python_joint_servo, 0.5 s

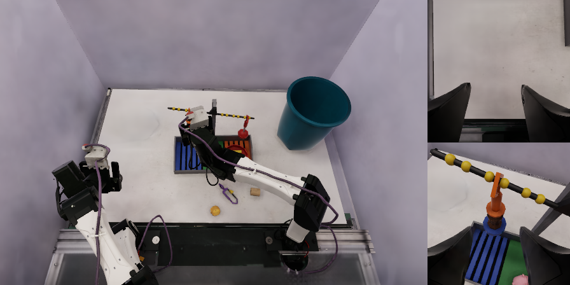R joints 58 100 82 3 37 7, 355 77 271, 92 33 -21, 34 -94 3, 58. L joints 36 41 51 -57 28 26, 186 365 202, 76 -1 -65, 0 -100 1, 63. Camera -116 20 987, 49 -2 -87, 0 -100 2
right.servo_j([1.014, 1.738, 1.424, 0.047, 0.648, 0.130])
right.gripper.move(0.058)
left.servo_j([0.625, 0.715, 0.891, -1.002, 0.484, 0.449])
left.gripper.move(0.063)

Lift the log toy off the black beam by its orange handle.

right.servo_j([1.014, 1.738, 1.431, 0.065, 0.648, 0.139])
left.gripper.move(0.064)
